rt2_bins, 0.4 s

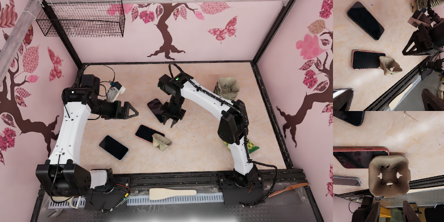R 242 18 139, -35 26 -90, -48 -87 -7, 29. L 247 192 237, 15 -64 -75, -31 -75 58, 92. Camera -126 47 917, 49 -2 -87, -4 -100 0

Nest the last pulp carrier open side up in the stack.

0 126 131 125 126 132 125 178 128 128 128 128 128 128 0
